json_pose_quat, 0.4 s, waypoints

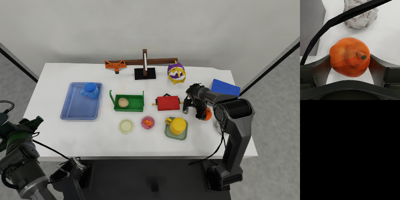R 325 -317 72, -12 -49 -86, -97 23 0, 71. L 153 472 332, 57 64 -52, -74 67 1, 28. Camera -4 5 859, 46 -1 -89, 2 -100 2
{"right": {"position": [0.325, -0.317, 0.072], "rotation": [0.205, 0.598, -0.758, 0.160], "gripper": 0.071}, "left": {"position": [0.153, 0.472, 0.332], "rotation": [0.443, -0.352, 0.799, 0.203], "gripper": 0.028}}

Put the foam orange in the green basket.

{"right": {"position": [0.394, -0.235, 0.157], "rotation": [0.083, 0.676, -0.693, 0.235], "gripper": 0.066}}
